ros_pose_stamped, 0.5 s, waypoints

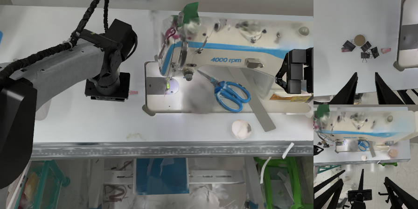R 277 -300 320, 46 -1 -89, -1 -100 0, 93. L 408 50 52, 22 -3 -97, -8 -100 2, 39. Camera 5 2 691, 51 -10 -86, -4 -100 9
right_pose: {position: {x: 0.2773, y: -0.3000, z: 0.3199}, orientation: {x: 0.971, y: -0.006, z: 0.239, w: 0.002}}
right_gripper: {position: 0.0932}
left_pose: {position: {x: 0.4078, y: 0.0497, z: 0.0524}, orientation: {x: 0.993, y: -0.040, z: 0.112, w: 0.012}}
left_gripper: {position: 0.0392}

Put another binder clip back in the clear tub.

right_pose: {position: {x: 0.2772, y: -0.2999, z: 0.3200}, orientation: {x: 0.971, y: -0.005, z: 0.239, w: 0.002}}
left_pose: {position: {x: 0.4201, y: 0.0504, z: 0.0170}, orientation: {x: 0.995, y: -0.042, z: 0.086, w: -0.002}}
left_gripper: {position: 0.0399}
